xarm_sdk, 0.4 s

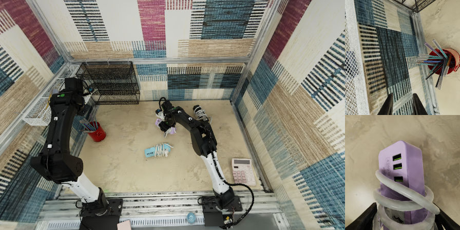R 474 -18 44, 26 28 -93, 72 -70 -1, 73. L 411 439 323, 45 55 -70, -21 -70 -68, 26. Camera -113 -55 890, 63 -1 -78, -3 -100 -1
right.set_servo_cartesian([474.0, -18.4, 43.9, -179.5, -22.3, 45.6])
right.set_gripper_position(668)
left.set_servo_cartesian([410.6, 438.7, 322.6, -135.9, -11.8, -27.5])
left.set_gripper_position(241)

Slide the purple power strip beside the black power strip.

right.set_servo_cartesian([524.9, -64.2, 70.6, -179.3, -25.0, 31.5])
right.set_gripper_position(300)
left.set_servo_cartesian([403.1, 421.1, 248.0, -146.5, -5.2, -37.9])
